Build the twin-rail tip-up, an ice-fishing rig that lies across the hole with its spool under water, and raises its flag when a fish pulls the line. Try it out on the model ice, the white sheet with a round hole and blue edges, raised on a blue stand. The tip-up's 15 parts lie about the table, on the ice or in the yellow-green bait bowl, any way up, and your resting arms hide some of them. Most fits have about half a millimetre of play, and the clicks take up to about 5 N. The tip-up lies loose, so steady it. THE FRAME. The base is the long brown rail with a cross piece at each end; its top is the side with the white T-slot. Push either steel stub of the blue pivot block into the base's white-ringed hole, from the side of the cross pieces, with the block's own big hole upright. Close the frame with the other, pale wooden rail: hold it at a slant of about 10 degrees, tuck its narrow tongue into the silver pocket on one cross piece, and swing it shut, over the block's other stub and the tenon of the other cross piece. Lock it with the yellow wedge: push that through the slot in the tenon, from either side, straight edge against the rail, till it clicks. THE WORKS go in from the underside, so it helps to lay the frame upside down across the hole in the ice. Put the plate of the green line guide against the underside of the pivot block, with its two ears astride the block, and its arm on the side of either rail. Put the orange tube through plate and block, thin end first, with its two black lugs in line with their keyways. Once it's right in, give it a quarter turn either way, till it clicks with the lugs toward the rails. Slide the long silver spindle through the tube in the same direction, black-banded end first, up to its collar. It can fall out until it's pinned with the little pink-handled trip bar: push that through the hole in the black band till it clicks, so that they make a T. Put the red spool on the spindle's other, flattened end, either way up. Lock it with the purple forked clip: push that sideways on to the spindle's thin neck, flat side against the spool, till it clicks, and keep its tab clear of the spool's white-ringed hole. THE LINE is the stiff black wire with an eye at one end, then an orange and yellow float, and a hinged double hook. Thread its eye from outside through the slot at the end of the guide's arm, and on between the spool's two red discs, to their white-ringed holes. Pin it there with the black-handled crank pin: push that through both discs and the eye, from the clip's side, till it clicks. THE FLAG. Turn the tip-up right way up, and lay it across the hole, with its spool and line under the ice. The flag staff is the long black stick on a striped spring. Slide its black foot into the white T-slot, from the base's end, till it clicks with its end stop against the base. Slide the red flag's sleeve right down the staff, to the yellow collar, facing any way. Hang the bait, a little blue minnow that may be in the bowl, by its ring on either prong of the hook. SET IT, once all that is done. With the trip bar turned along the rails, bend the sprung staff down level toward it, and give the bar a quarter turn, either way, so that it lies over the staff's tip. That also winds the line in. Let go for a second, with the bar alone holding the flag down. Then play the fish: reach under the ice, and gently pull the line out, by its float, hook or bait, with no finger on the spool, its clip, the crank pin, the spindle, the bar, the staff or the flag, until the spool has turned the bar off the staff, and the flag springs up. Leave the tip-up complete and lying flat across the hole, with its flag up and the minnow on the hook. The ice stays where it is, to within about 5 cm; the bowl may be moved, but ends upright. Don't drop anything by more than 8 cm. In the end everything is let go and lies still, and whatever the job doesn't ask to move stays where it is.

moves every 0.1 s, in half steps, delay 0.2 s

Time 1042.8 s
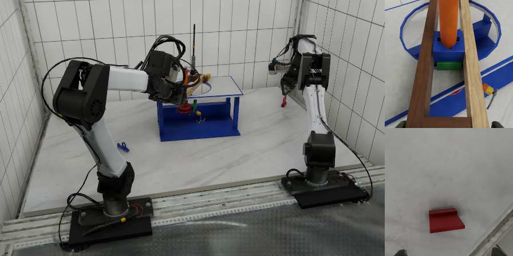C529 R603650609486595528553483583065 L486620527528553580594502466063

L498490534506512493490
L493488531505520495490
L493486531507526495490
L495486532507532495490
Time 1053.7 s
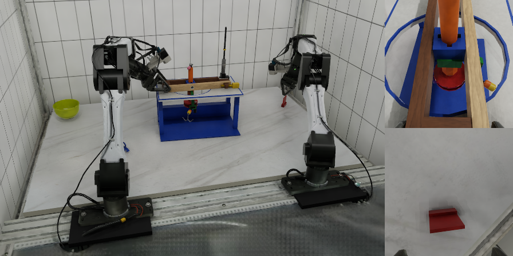C529 R603650609486595528553483583065 L477621554581556520522503402063

L508506483491502496490
L507506485493502496490
L507506485493502496490
L507506485493502496490
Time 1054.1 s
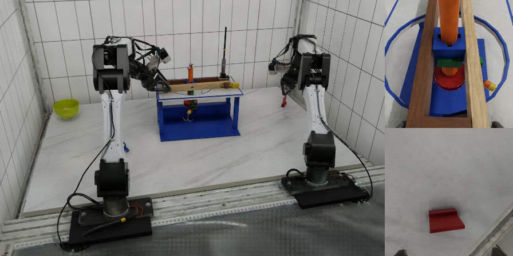C529 R603650609486595528553483583065 L477621554581556520522503402063

L508506483493502496524
L508506483493502496524
L508506483491502496521
L507506485491502496500
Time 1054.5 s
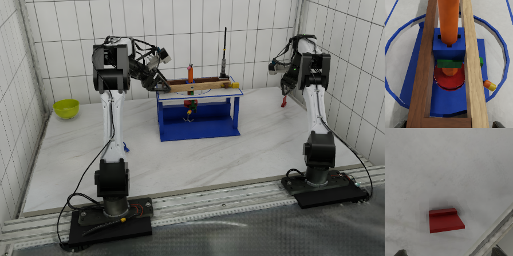C529 R603650609486595528553483583065 L478621554581556520521504402085

L505506485491500496500
L505506487491500496500
L505506487491500496500
L505506485491500496500
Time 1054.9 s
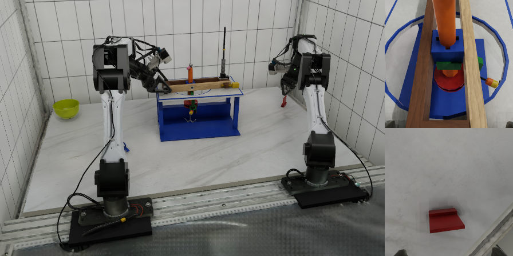C529 R603650609486595528553483583065 L478621554581556520521504402085

L488494481491500496500
L472484477491500496500
L460474477491500496500
L448468476491500496500
L462486477487500493500
L483506476483502492500
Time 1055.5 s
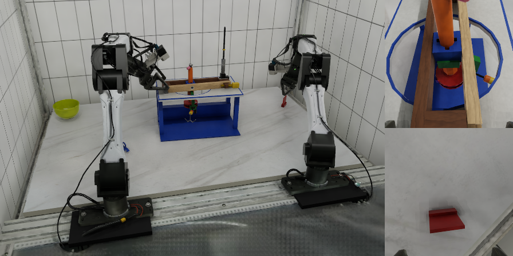C529 R603650609486595528553483583065 L473616553580556521521508402085

L501518478481502492500
L506516483483502492500
L507512487486500491500
L507510489488500491500
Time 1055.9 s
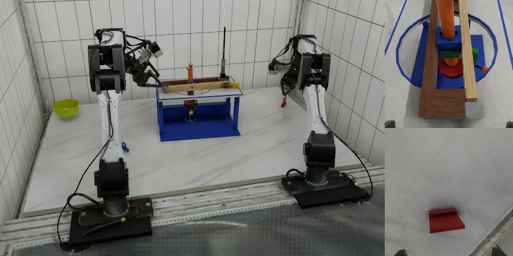C529 R603650609486595528553483583065 L470615552580557520520507402085

L504510491488500491500
L506510491488500491500
L507510489488500491500
L506510491488500491500
L506510491488500491500
L506510491488500491500
L506510491488500491500
L506510491488500491500
L506508491490500492500
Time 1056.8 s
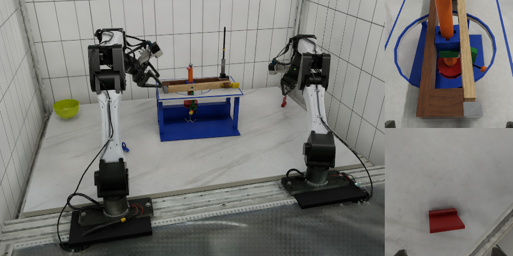C529 R603650609486595528553483583065 L470615552580557520520506402085

L504504493491500494500
L503502495495500497500
L501502494
hold
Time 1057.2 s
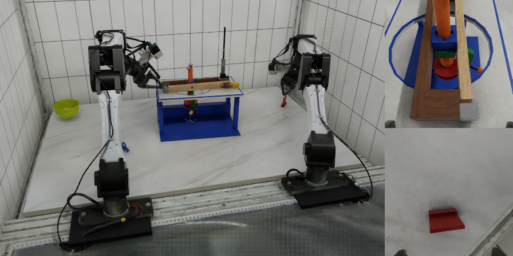C529 R603650609486595528553483583065 L471616551581556517520502402085

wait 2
R500510502
R499522504
R497530505
R496524509
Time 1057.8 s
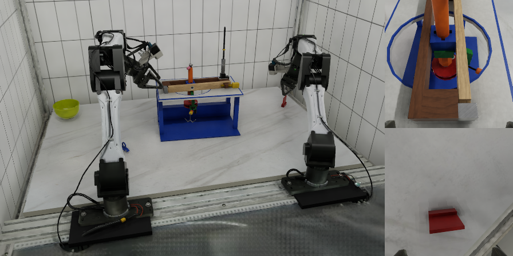C529 R603653609486595527553484583065 L471616551582555517520501402085

R496512516506502499500
R498508518508502500500
R499504514506502499500
R499502512
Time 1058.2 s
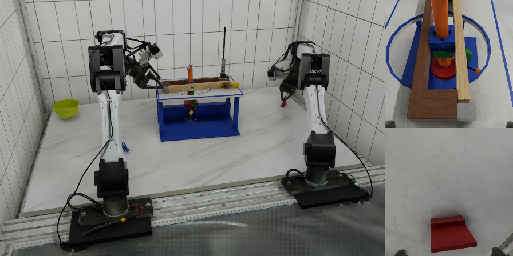C529 R603659610486596526553485583065 L471617551582555517520500402085

R497500512
R498508510
R496510507
R495516505
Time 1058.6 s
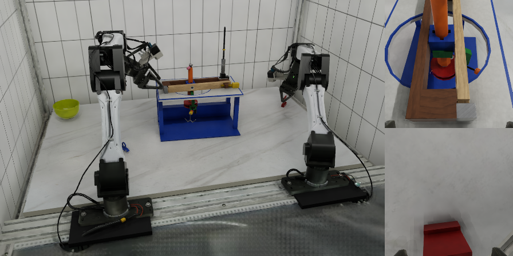C529 R604659611486595528553483583065 L471617551582555517520500402085

R495520505
R495520503
R493518503
R494518501
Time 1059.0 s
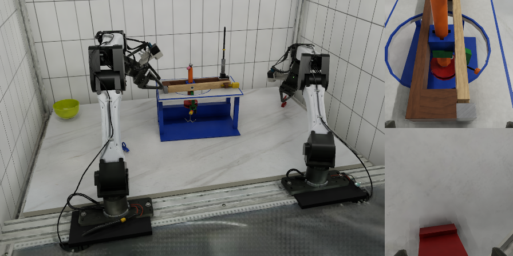C529 R604660612486595530554482582065 L471617551582555517520500402085

R494518499
R494518499
R494518499
R494518499
R494518499
R494518499
R494518499
R494518499
R494518499
R494518499
R494518499
R494518499
R494518499
R494518499
R494518499
R494518499
R494518499
R494518499
R496516499
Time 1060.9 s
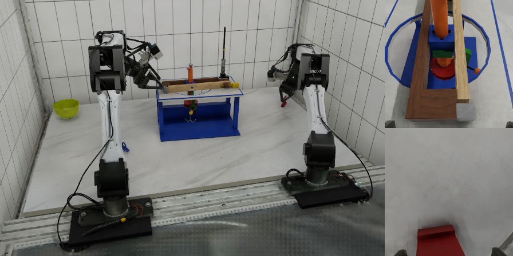C529 R604660613486594530554482582065 L471617551582555517520500402085

R498514498
R500510498
R502506498
R502506498
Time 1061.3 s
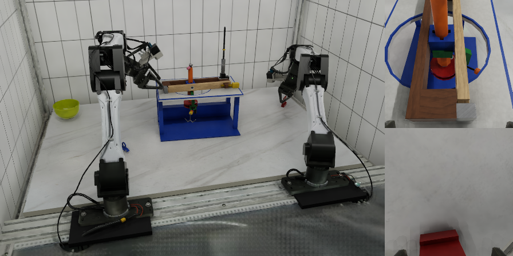C529 R603661613486595529554482582065 L471617551582555517520500402085

R502506498
R502506498
R502506498
R502506498
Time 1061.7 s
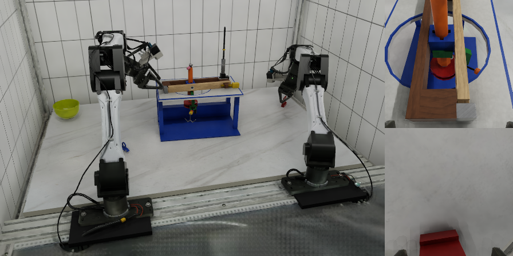C529 R603661613486595529554482582065 L471617551582555517520500402085

R502506498
R502506498
R502504498
hold
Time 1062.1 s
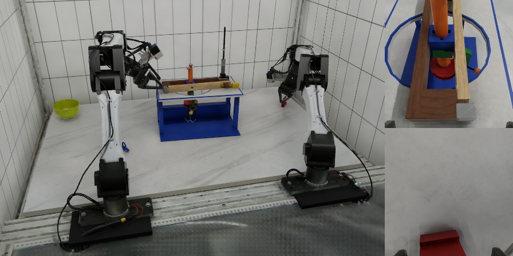C529 R603662612486595529554483582065 L471617551582555517520500402085

hold
hold
hold
hold
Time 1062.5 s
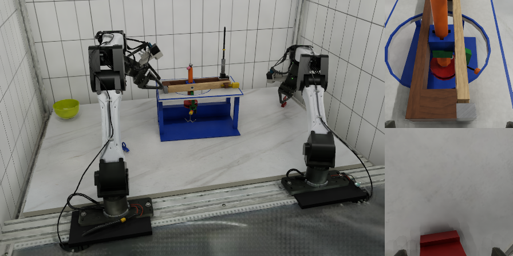C529 R603662612486595529554483582065 L471617550582555517520500402085

hold
hold
R498498502500500500460
R495494505502500500460
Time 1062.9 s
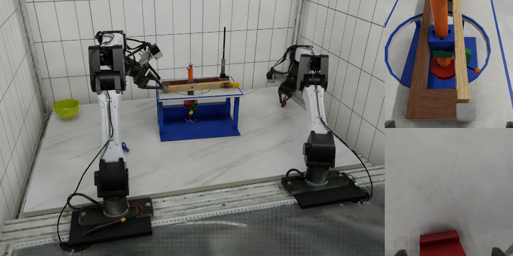C529 R603662612487595529554483582065 L471617550582555517520500402085

R495494505502500500460
R495494505502500500463
R495494505502500500463
R495494505502500500463
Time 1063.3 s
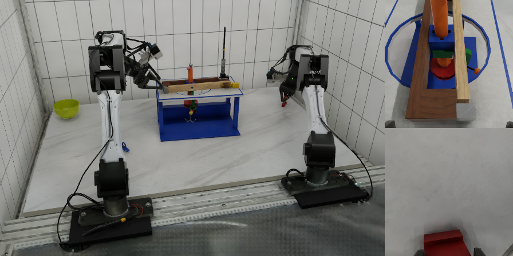C529 R603662612487595529554483582038 L471617550582555517520500402085

R495494505
R497494503
R498494500
R500494498
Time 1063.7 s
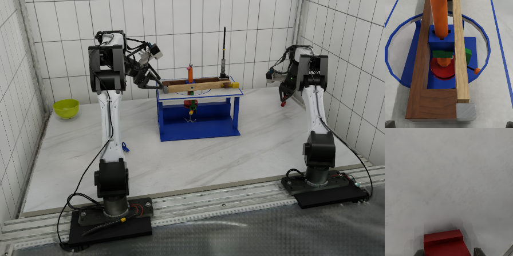C529 R602662613487595530554482582038 L471617550582555517520500402085

R500494498
R500494498
R500494498
R500494498
R500494498
R500496498
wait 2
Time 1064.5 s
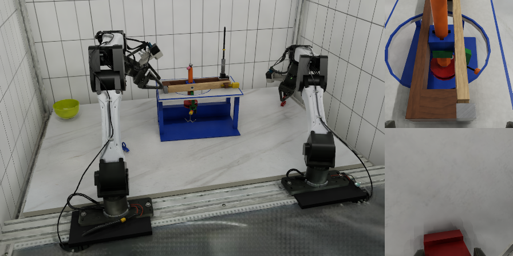C529 R602661613487595530554482582038 L471617550582555517520500402085

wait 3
R501486488 L504494501500494500495
R499474477 L506488501500490500495
R496452462 L510482502502486500492
R494430452504502501490 L510476508506484501494
R485406474516508500490 L512480511506484501491
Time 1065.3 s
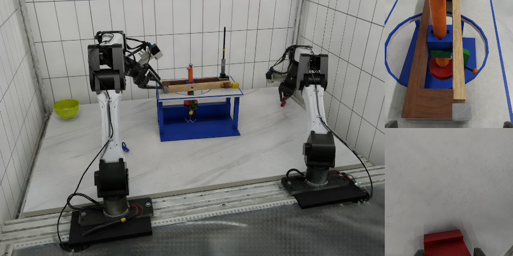C529 R602662610486595528554484582038 L471615549581555519523499403079

R475380509533514499490 L511486515504484501494
R469372538541518499490 L511492515503486503500
R464378551543520501490 L511496515503484503493
R467390556542522503490 L511494513503484503493
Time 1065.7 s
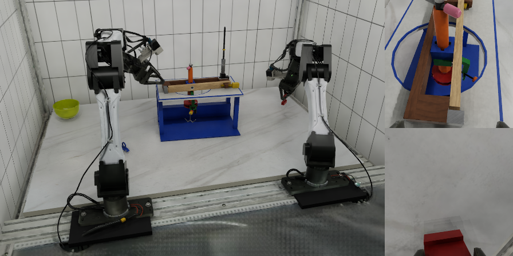C529 R598651606488594532558480579038 L472611548581553526530500405070

R472400553540524505490 L513490513505484503500
R474392554542524505490 L515486516507480506490
R470378553543524508490 L515486516507476506490
R470372551545522510490 L514488518505474505495
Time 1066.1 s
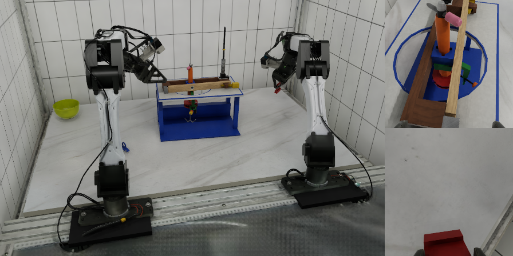C529 R592643613490588546565471570038 L474610547579553531537500407059

R468362550546522512490 L516482520508468502488
R466352550550522513490 L515482524510464502488
R469346548552522514490 L516480522510462500494
R466340544552522516490 L516474528513460499487
